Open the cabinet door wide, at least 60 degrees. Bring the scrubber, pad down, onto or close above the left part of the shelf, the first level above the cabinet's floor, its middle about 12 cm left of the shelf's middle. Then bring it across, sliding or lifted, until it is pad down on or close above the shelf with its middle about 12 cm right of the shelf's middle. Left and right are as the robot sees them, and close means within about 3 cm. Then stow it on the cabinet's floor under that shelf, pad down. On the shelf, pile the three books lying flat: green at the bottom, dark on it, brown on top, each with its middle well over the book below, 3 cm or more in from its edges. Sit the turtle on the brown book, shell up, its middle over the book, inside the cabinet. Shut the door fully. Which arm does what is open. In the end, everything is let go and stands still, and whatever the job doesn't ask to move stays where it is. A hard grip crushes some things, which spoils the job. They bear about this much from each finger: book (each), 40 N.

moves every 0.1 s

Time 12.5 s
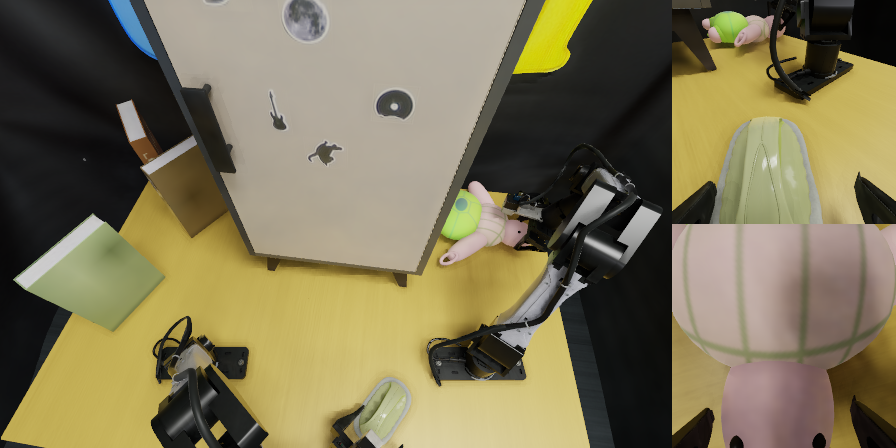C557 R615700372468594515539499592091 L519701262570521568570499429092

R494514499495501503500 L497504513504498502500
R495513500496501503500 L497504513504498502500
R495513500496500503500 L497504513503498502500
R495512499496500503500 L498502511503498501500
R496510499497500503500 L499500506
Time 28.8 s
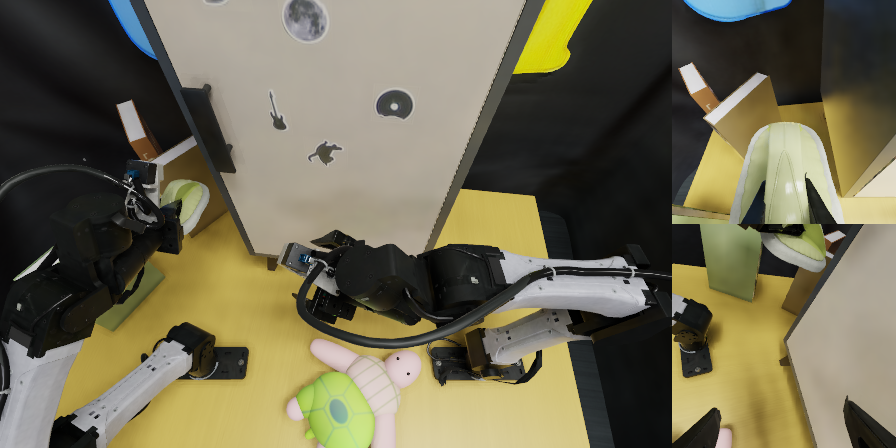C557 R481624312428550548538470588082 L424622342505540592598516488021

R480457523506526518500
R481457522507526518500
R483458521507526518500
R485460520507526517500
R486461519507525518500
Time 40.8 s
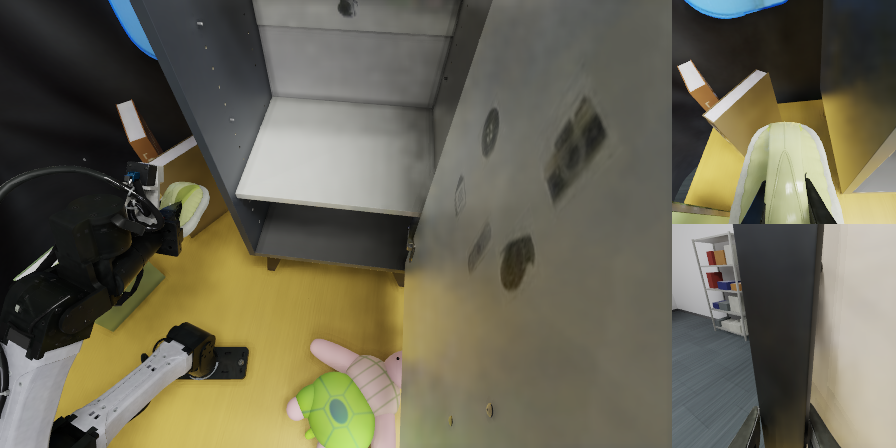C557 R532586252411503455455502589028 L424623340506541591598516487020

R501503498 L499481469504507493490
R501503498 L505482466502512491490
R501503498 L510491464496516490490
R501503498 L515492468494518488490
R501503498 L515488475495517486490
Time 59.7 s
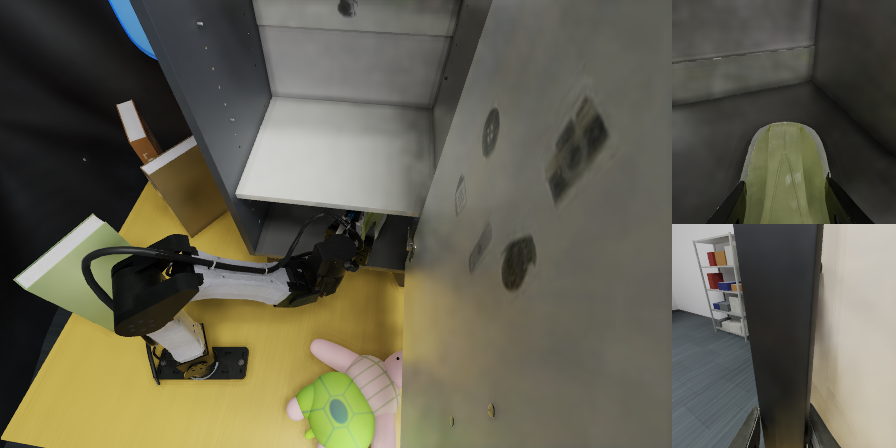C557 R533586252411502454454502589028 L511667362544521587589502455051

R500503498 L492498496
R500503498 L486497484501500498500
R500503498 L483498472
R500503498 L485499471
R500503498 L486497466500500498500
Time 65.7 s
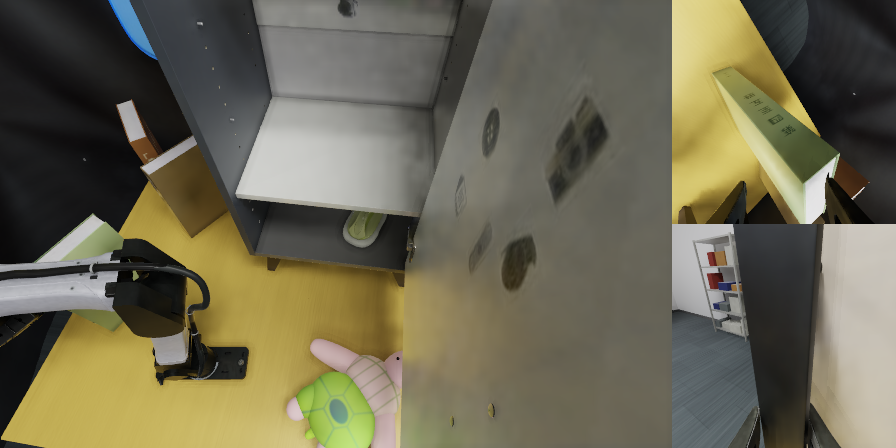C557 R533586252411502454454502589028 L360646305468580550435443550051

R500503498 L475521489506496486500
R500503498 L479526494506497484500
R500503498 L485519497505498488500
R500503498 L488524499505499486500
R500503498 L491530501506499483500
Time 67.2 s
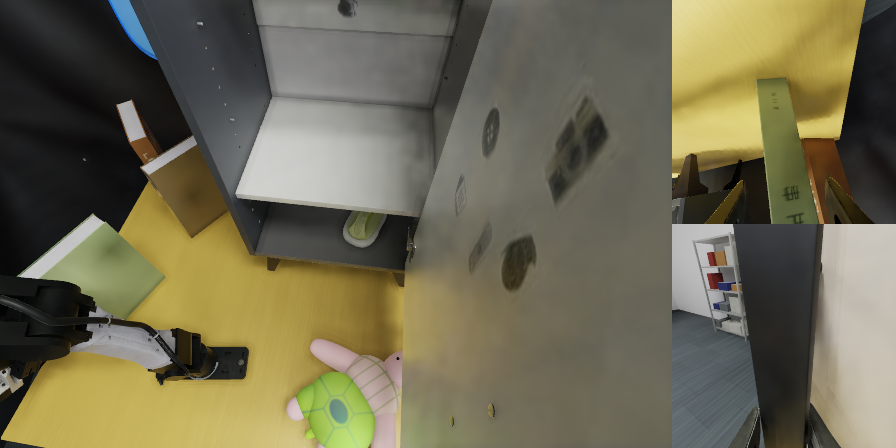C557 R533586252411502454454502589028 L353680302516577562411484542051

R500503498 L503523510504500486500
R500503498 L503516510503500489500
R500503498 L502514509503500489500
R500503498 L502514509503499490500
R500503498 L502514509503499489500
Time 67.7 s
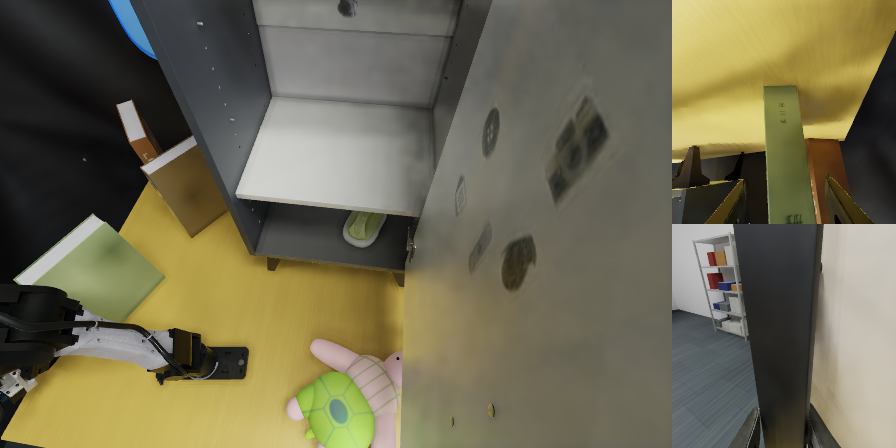C557 R533586252411502454454502589028 L354685303523573564410491543051

R500503498 L503513509503500489500
R500503498 L503513509503500489500
R500503498 L503512509503500489500
R500503498 L502509508502500492500
R500503498 L501506508502500494500
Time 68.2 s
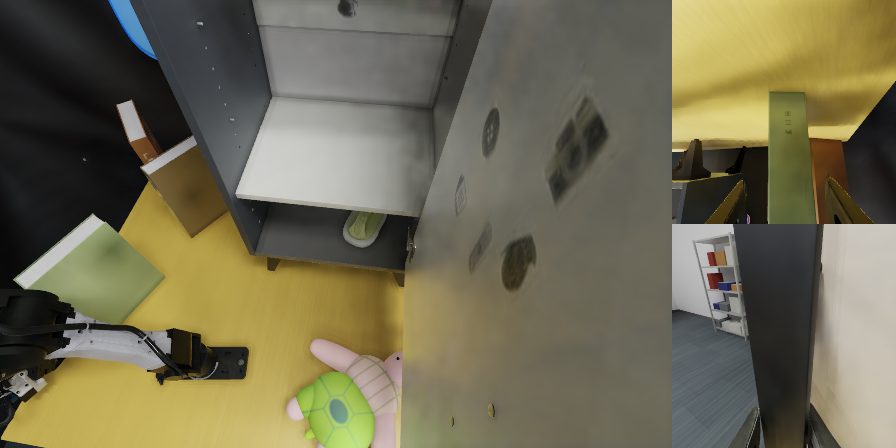C557 R533586252411502454454502589028 L354688304528571565410496543051

R500503498 L501504507502499495500
R500503498 L501504507502499495500
R500503498 L501504507502499495500
R500503498 L501504507501499495500
R500503498 L501503506501500495500
R500503498 L501502504501500496500
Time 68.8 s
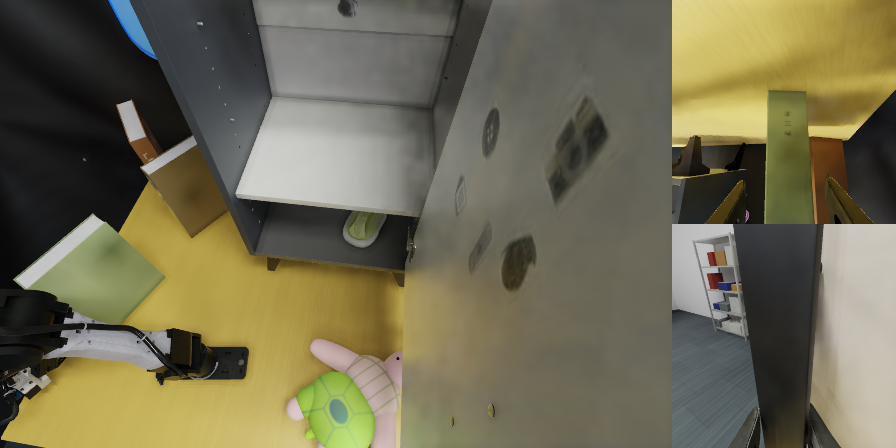C557 R533586252411502454454502589028 L355689306531569566410499543051

R500503498
R500503498 L498499500
R500503498 L498499500
R500503498 L498499500
R500503498 L498499499
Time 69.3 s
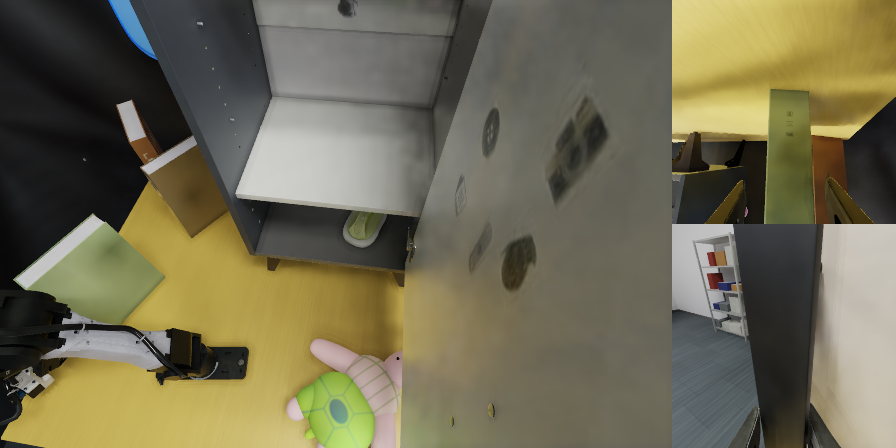C557 R533586252411502454454502589028 L355690306531568567409500542051

R500503498 L498499499
R500503498
R500503498
R500503498
R500503498
R500503498 L504498509500501501521
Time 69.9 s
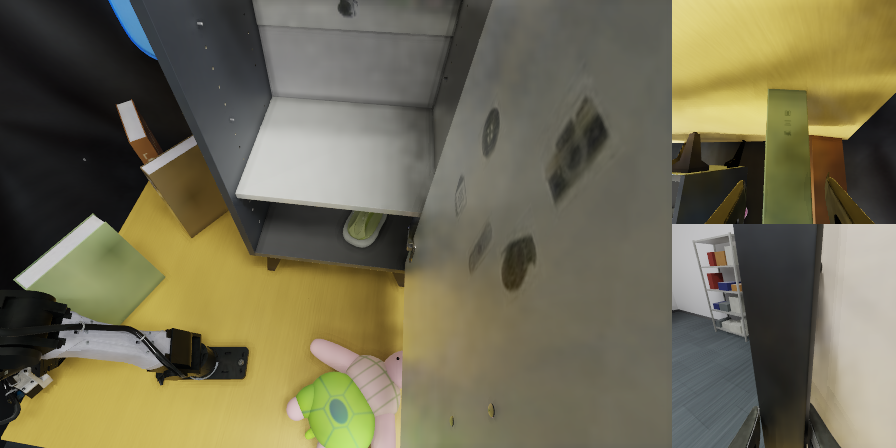C557 R533586252411502454454502589028 L355689306531568566410500543056

R500503498 L507497517500503501521
R500503498 L511496523500504501509
R500503498 L513495523
R500503498 L513493519500501501500
R500503498 L510493512
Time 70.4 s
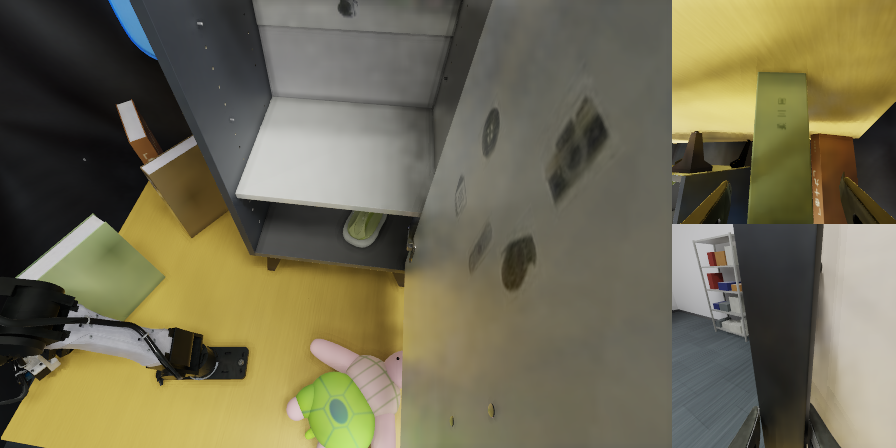C557 R533586252411502454454502589028 L357689314535568564412500548071

R500503498 L509495510500501501500
R500503498 L509497509
R500503498 L510497509500501501500
R500503498 L510496508500501501500
R500503498 L509496506
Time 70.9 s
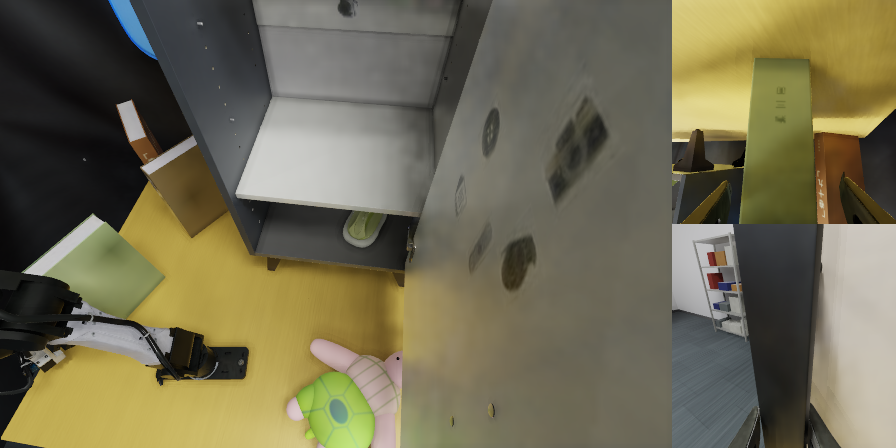C557 R533586252411502454454502589028 L359689317537568563414501550071

R500503498 L509496507
R500503498 L509496507500501502500
R500503498 L508496506
R500503498 L506497503
R500503498 L505497501
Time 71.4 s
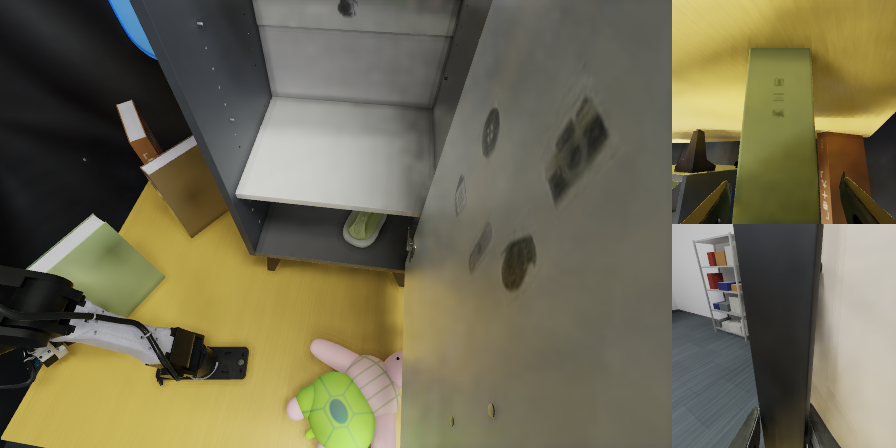C557 R533586252411502454454502589028 L360689319538568562414501552071

R500503498 L505497501
R500503498 L505497501
R500503498 L505497501
R500503498 L504497501
R500503498 L503498501
R500503498 L502499501
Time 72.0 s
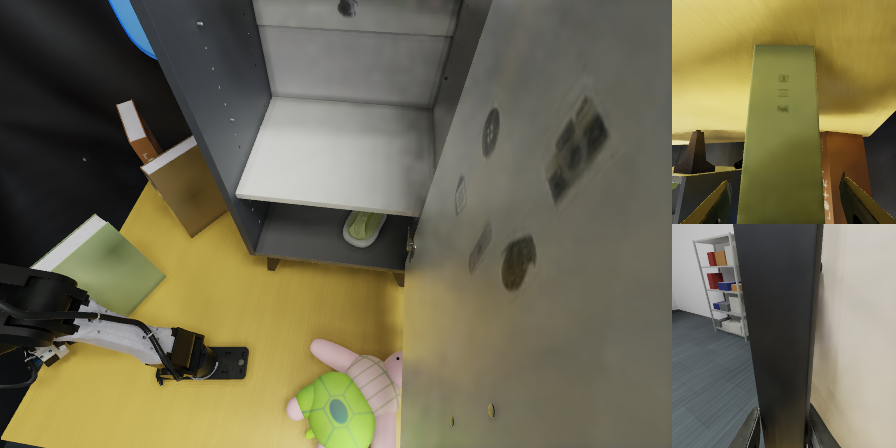C557 R533586252411502454454502589028 L361688319537569563414500551071

R500503498
R500503498
R500503498 L500500500500500500494
R500503498 L500500500500500500494
R500503498 L500500500500500500489
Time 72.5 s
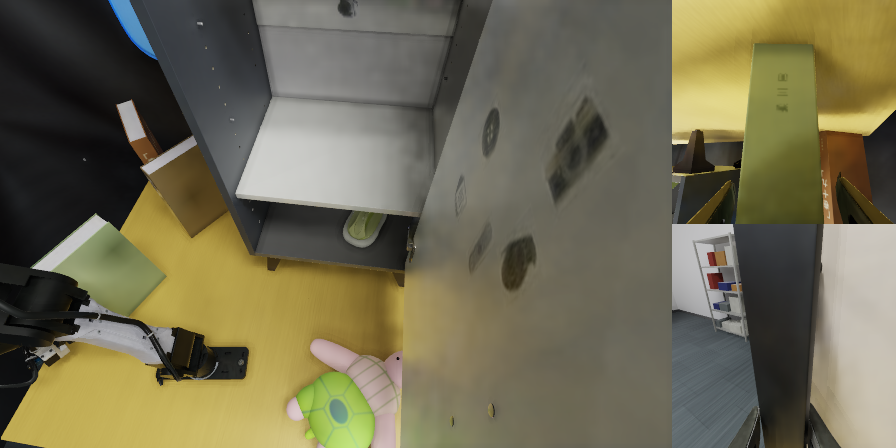C557 R533586252411502454454502589028 L361688319537568563414499551064

R500503498 L500500499500500500489
R500503498 L500500499500500500489
R500503498 L500501499500500500489
R500503498 L500500499500500500489
R500503498 L500500499500500500489
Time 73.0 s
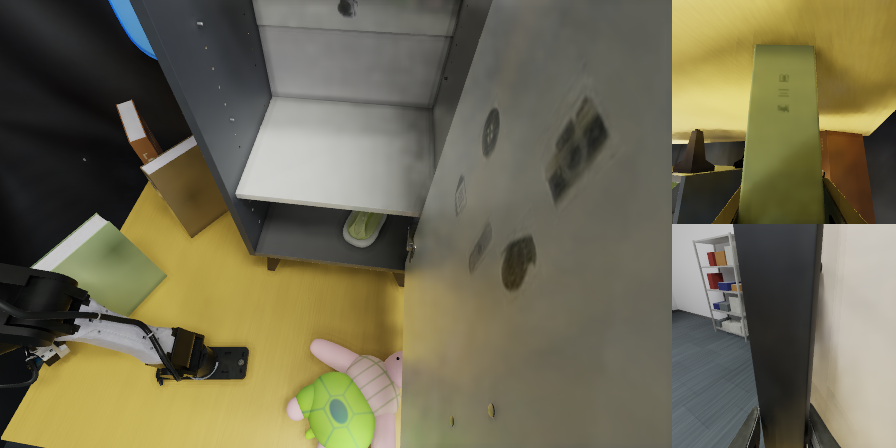C557 R533586252411502454454502589028 L361688319537568563414499551043

R500503498 L500500499500500500489
R500503498 L500501499500500500489
R500503498 L500500499500500500489
R500503498 L500500499500500500494
R500503498 L500501499500500500494
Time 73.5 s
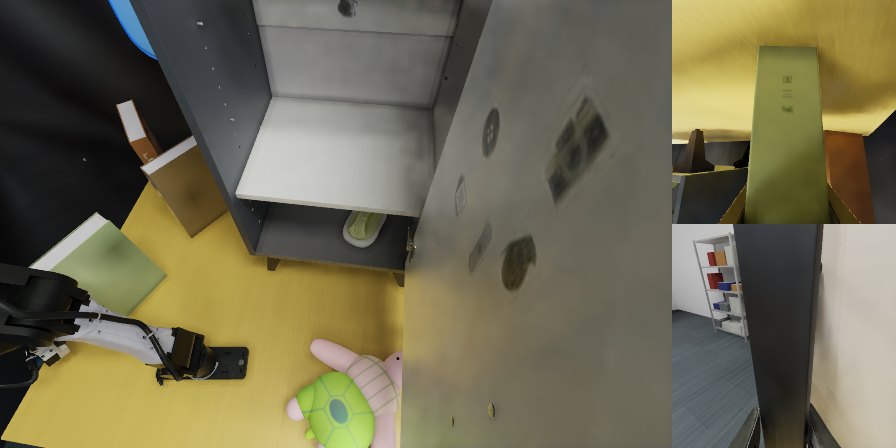C557 R533586252411502454454502589028 L361688319537568563414500551040

R500503498 L500501500500500500494
R500503498 L500500500500500500504
R500503498
R500503498
R500503498
R500503498
R500503498
R500503498
R500503498 L501485500500500502500
R500503498 L502469500500500504500
R500503498 L505462504500503510500
R500503498 L503461509501505517500
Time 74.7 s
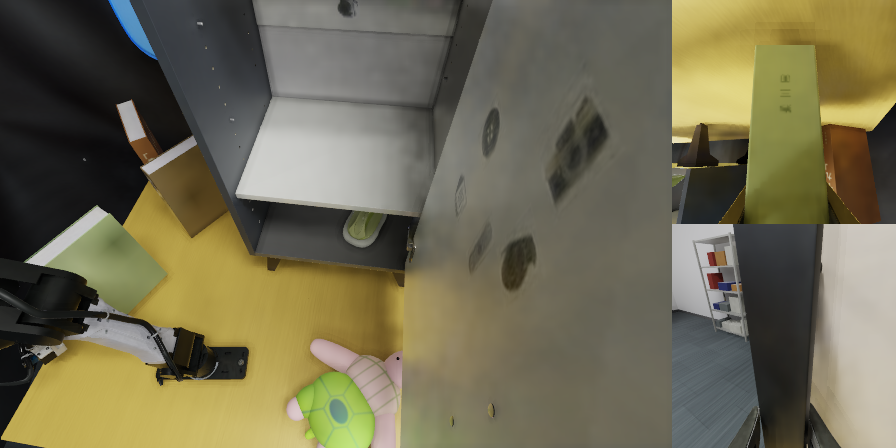C557 R533586252411502454454502589028 L364681319535570562415497552039

R500503498 L505466512502508521500
R500503498 L509469513503511522500
R500503498 L512473512503512522500
R500503498 L515476510503513521500
R500503498 L518477509503514519500
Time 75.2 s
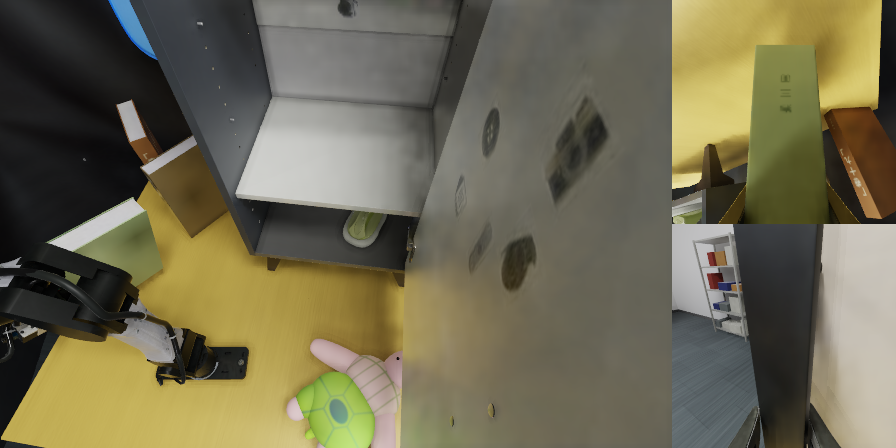C557 R533586252411502454454502589028 L369670323521579558428472563039

R500503498 L519477508503515520500
R500503498 L519479508503515519500
R500503498 L519480508503515519500
R500503498 L520481508503515518500
R500503498 L520481507503515518500
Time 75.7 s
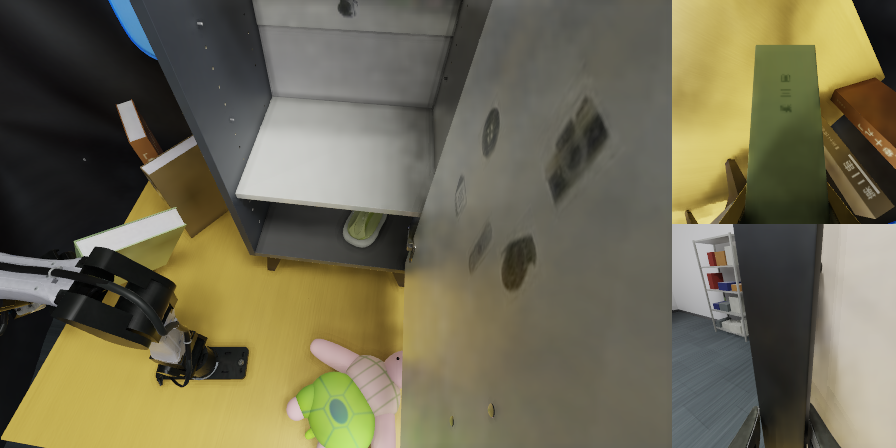C557 R533586252411502454454502589028 L377661325510582556451454574039

R500503498 L522480507503515518500
R500503498 L522480507503515517500
R500503498 L526479507503515517500
R500503498 L528477507504514518500
R500503498 L531476506504514518500
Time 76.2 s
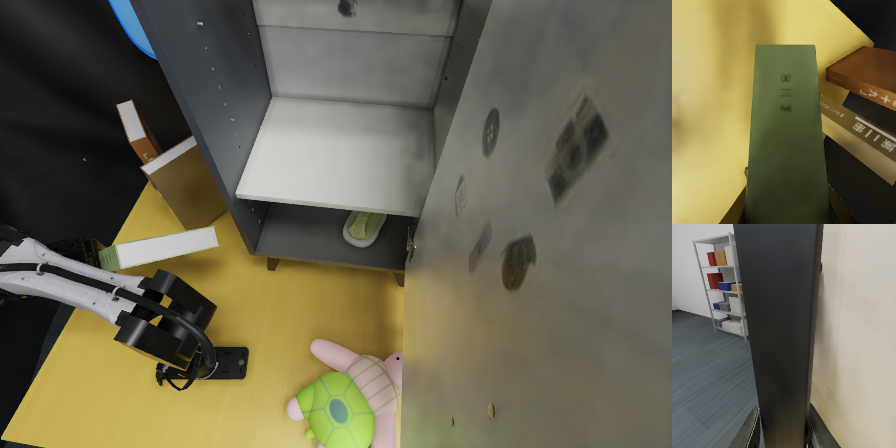C557 R533586252411502454454502589028 L387653328498581558481443580039

R500503498 L532476506504513518500
R500503498 L529478504504512515500
R500503498 L526478503504510513500
R500503498 L520480502503507511500
R500503498 L516480502503506509500
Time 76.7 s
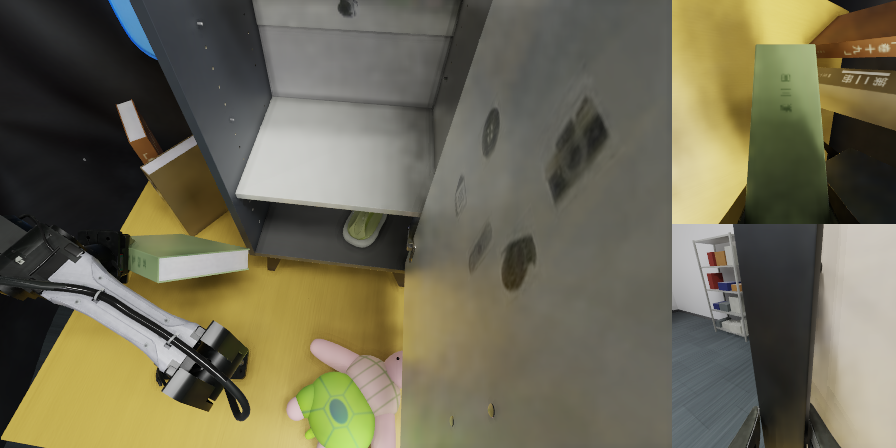C557 R533586252411502454454502589028 L400646329492578562508438578039

R500503498 L510481501503503507500
R500503498 L506482501504501506500
R500503498 L503486501503500504500
R500503498 L500487502503499502500
R500503498 L499488503
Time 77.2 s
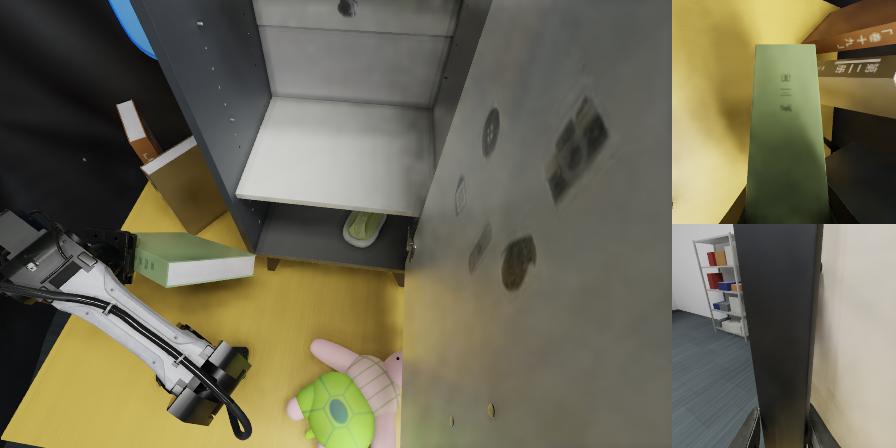C557 R533586252411502454455502589028 L402644328490577563513438577039

R500503498 L498488503
R500503498 L498488503
R500503498 L498488503
R500503498 L499492503
R500503498 L499496502
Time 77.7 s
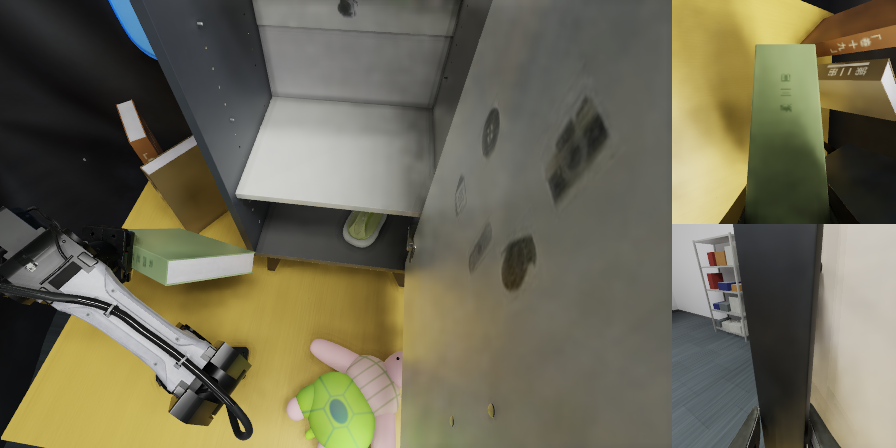C557 R533586252411502454455502589028 L402642328488575565514437576039

R500503498 L500498502
R500503498 L500499502
R500503498
R500503498
R500503498 L511489498503504506500
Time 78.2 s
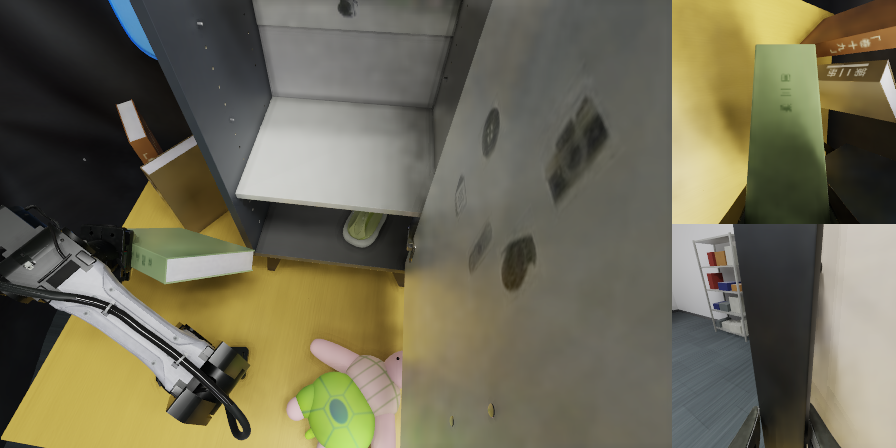C557 R533586252411502454455502589028 L402641329488575565514437576039

R500503498 L521479495507507512500
R500503498 L529471489509510517500
R500503498 L531470484510510519500
R500503498 L527473480510510518500
R500503498 L523475477510509517500
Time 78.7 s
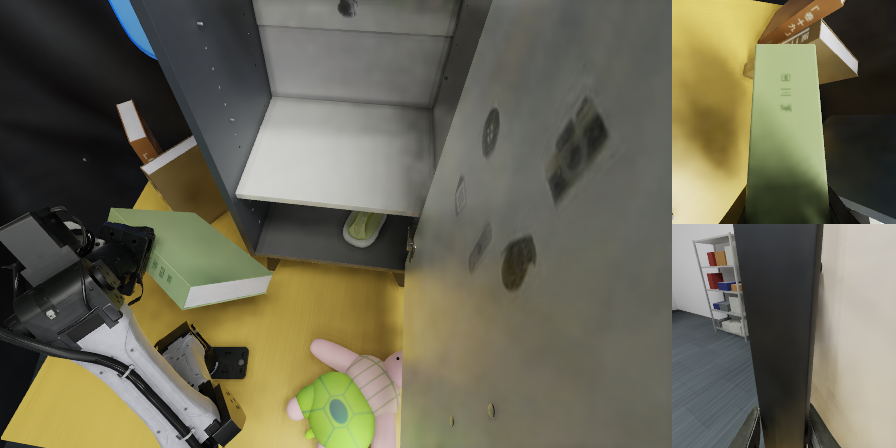C557 R533586252411502454455502589028 L415630325488562577541432561039

R500503498 L518475475510510516500
R500503498 L517476473510511516500
R500503498 L510477471511510515500
R500503498 L505477470512509515500
R500503498 L502478470513510514500
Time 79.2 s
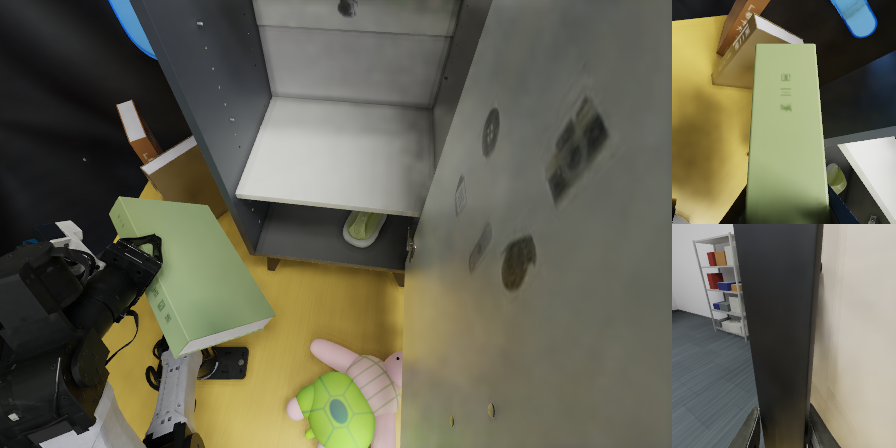C557 R533586252411502454455502589028 L425618315499547589566434536039

R500503498 L498478470513509514500
R500503498 L495479471513510514500
R500503498 L493479473513511514500
R500503498 L493480477513512515500
R500503498 L492480479513512515500
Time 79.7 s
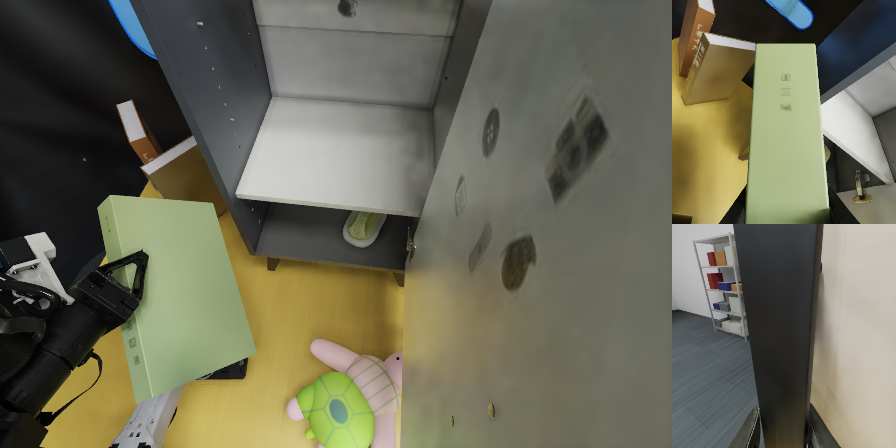C557 R533586252411502454455502589028 L428608305517531594579439506039

R500503498 L494479484513513514500
R500503498 L495479488514514514500
R500503498 L498478495514514514500
R500503498 L500476500514514514500
R500503498 L503474505514515514500
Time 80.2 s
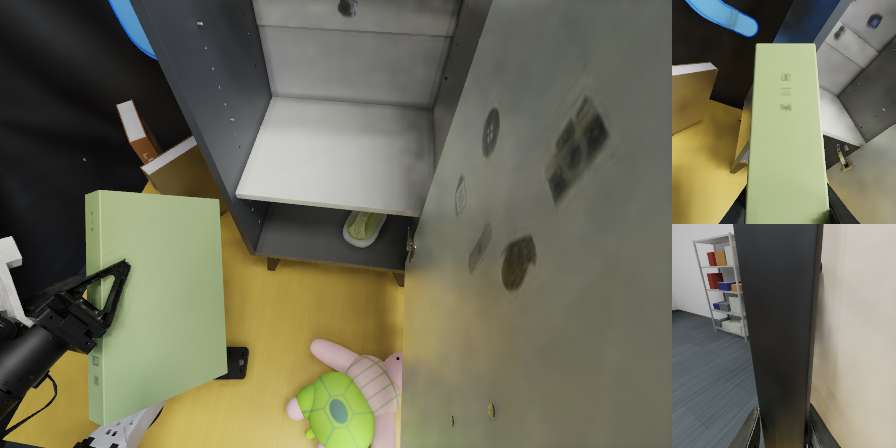C557 R533586252411502454455502589028 L429598299538517591583451474039

R500503498 L506474512513515514500
R500503498 L510474520512515515500
R500503498 L514474524512516515500
R500503498 L518473527514516515500
R500503498 L521473528515515515500
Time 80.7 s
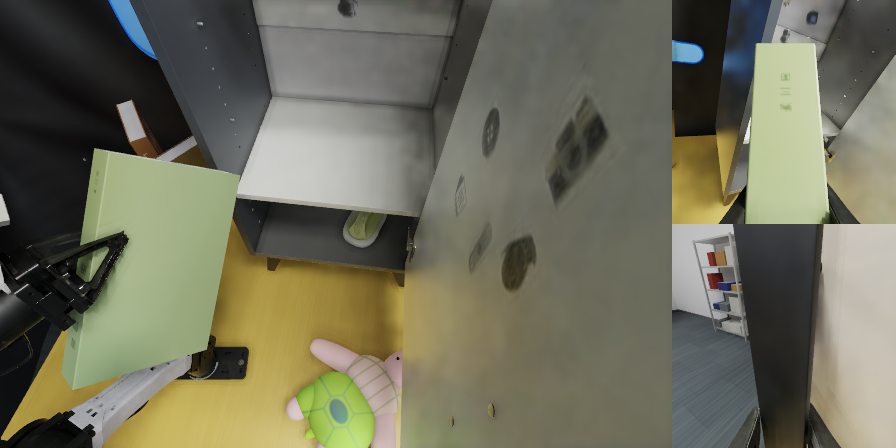C557 R533586252411502454455502589028 L435586305560508580577469445039

R500503498 L524473529516514515500
R500503498 L527472530518513515500
R500503498 L532473531520512515500
R500503498 L534475531521510515500
R500503498 L535479527520507514500
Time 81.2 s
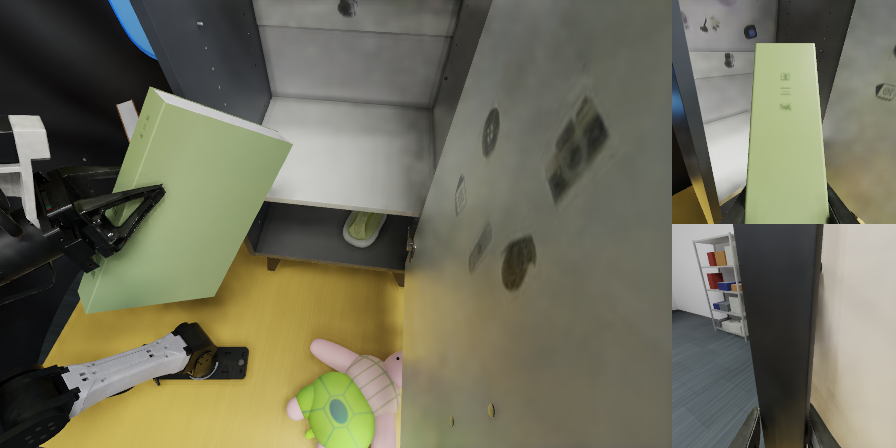C557 R533586252411502454455502589028 L450573314579503561561493421039

R500503498 L533481525520504512500
R500503498 L527484519519502510500
R500503498 L529485512519504510500
R500503498 L531485509520504510500
R500503498 L527485514520499508500
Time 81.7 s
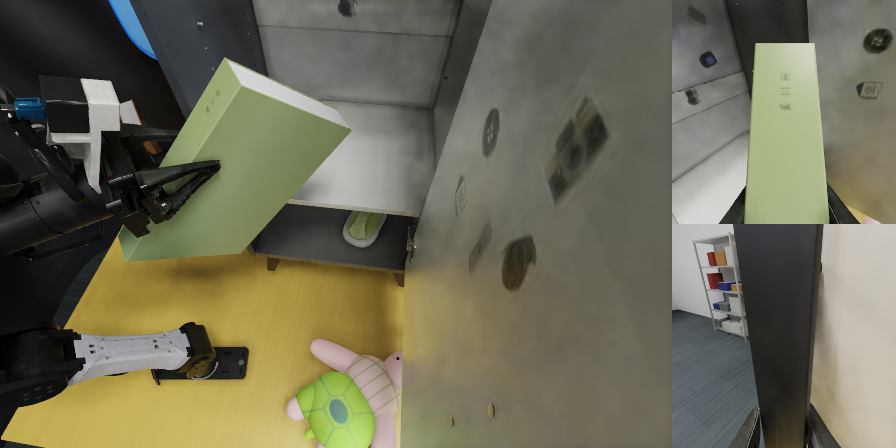C557 R533586252411502454455502589028 L467567318588502548547515413039

R500503498 L527489518521495509500
R500503498 L531491514521497510500
R500503498 L526492511520497509500
R500503498 L527495513522496510500
R500503498 L528498512524496511500
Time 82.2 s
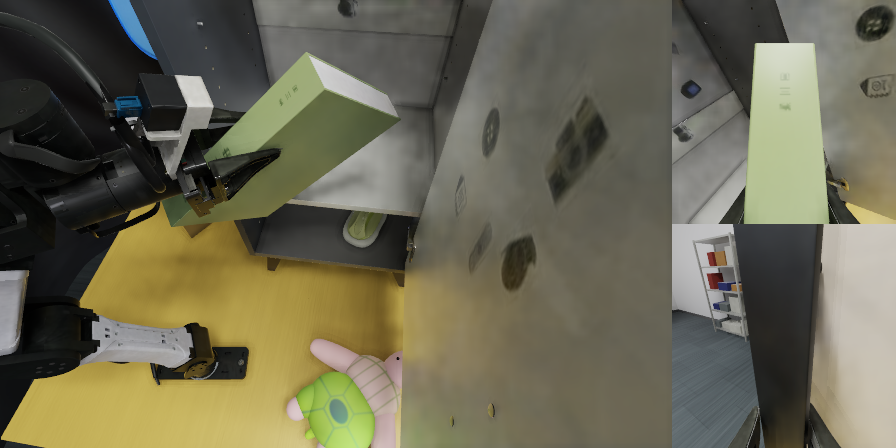C557 R533586252411502454455502589028 L483565322590503544540538417039

R500503498 L519497510521495509500
R500503498 L520505513522494511500
R500503498 L523509516523494513500
R500503498 L514508514519494511500
R500503498 L518519516519494514500
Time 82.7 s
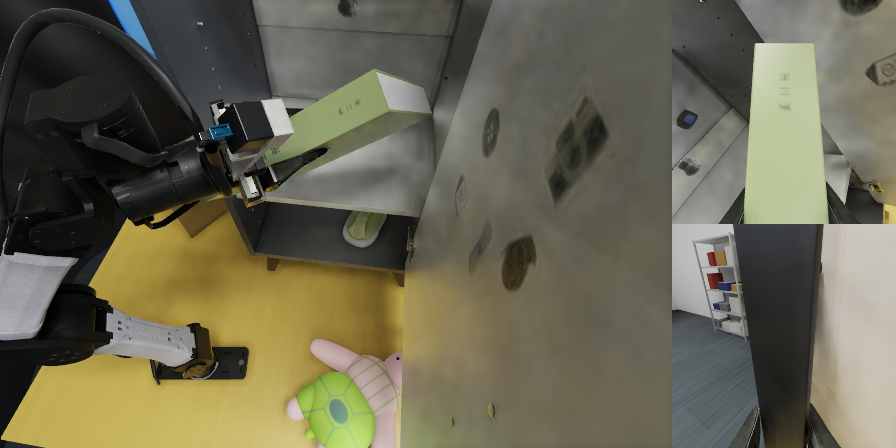C557 R533586252411502454455502589028 L494567325589505544533560427039

R500503498 L521525518520494516500
R500503498 L516522516517494514500
R500503498 L517528519518494516500
R500503498 L516530522520494516500
R500503498 L510524519517494514500
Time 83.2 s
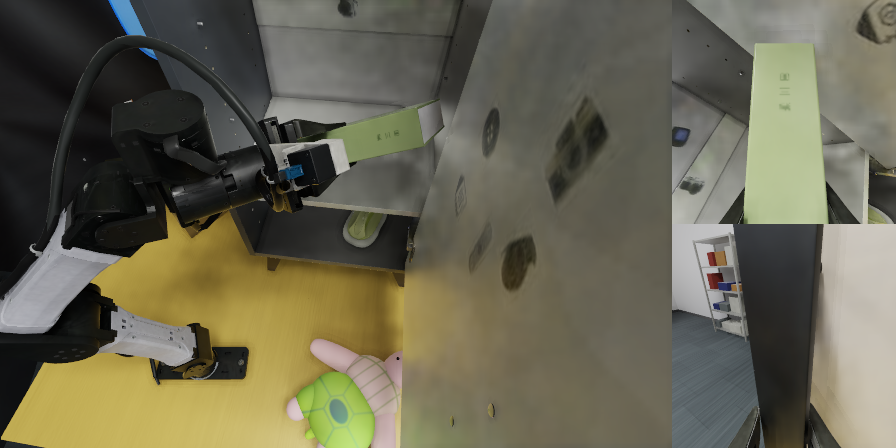C557 R533586252411502454455502589028 L503576329588511546522576439039

R500503498 L509528523518493516500
R500503498 L507528528521493516500
R500503498 L507533536523492519500
R500503498 L505537540524491521500
R500503498 L502527530519493516500
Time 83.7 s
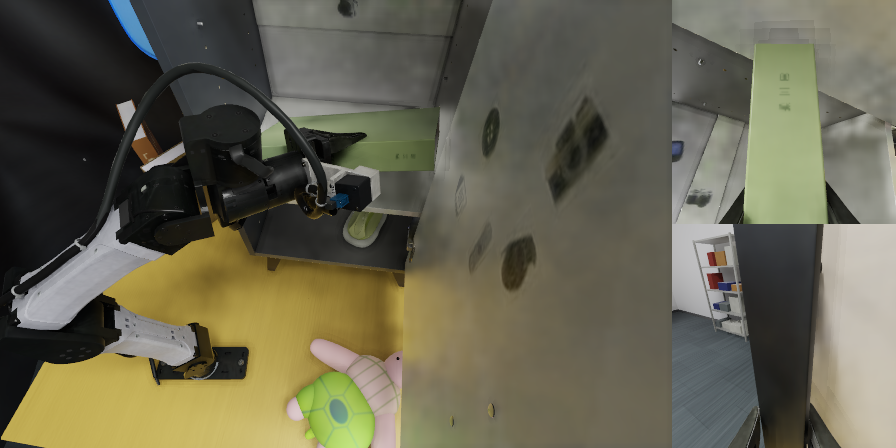C557 R533586252411502454455502589028 L509587337584518551508590456039

R500503498 L499526531518494515500
R500503498 L498525536518494514500
R500503498 L496522533516494513500
R500503498 L499524533512495512500
R500503498 L500523537510496509500
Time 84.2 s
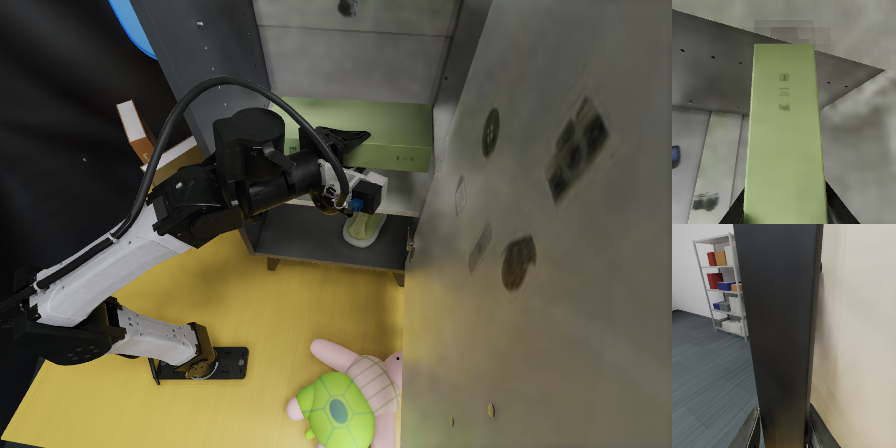C557 R533586252411502454455502589028 L510594348580519557499595470039

R500503498 L500523543507497507500
R500503498 L500525543505497506500
R500503498 L500519529504499505500
R500503498 L499520522504499504500
R500503498 L497520519504499503500
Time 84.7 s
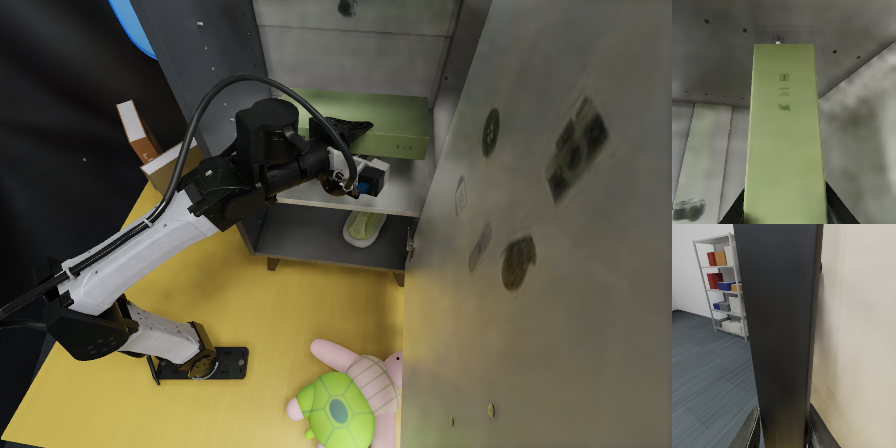C557 R533586252411502454455502589028 L512601360579520558497596472039

R500503498 L495519518503498504500
R500503498 L494523515503497504500
R500503498 L494521511503497503500
R500503498 L493521509503497504500
R500503498 L490515509503497503500
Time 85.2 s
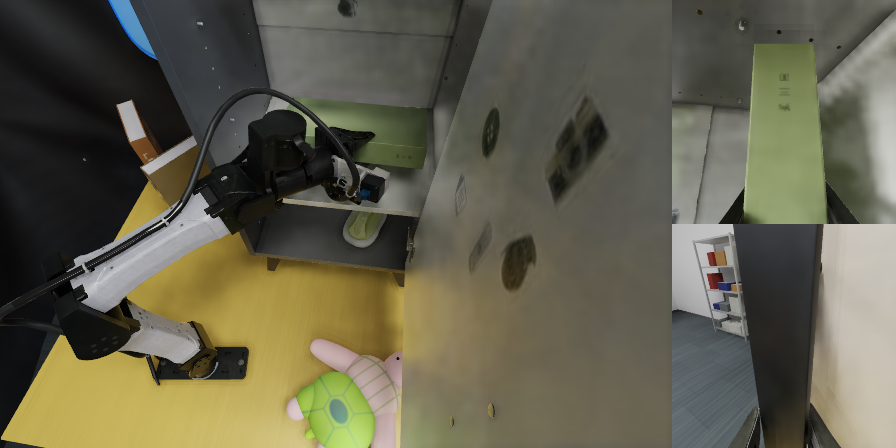C557 R533586252411502454455502589028 L513609362580522556494595471039

R500503498 L489509509505496502500
R500503498 L489508508505496502500
R500503498 L488508507505496502500
R500503498 L488507507505496501500
R500503498 L487506507504496501500
